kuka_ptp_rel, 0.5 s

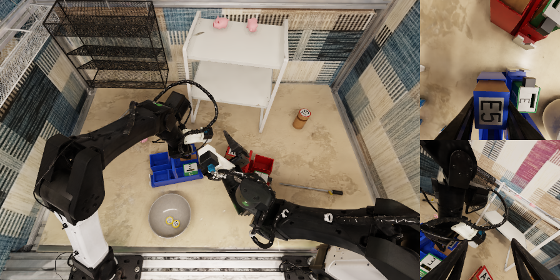R joints 59 86 31 60 36 -35, 293 -10 241, 92 40 5, 31 -79 53, 72. L joints -27 113 87 -53 11 52, 355 88 79, 6 -26 -96, -98 -19 -1, 44. Camera -2 0 744, 52 1 -86, 0 -100 -1

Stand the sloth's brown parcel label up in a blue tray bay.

R: GRIP(71.6)
L: PTP_REL {A1 -0.02, A2 0.31, A3 -0.77, A4 0.33, A5 -0.15, A6 -0.07}
L: GRIP(32.5)
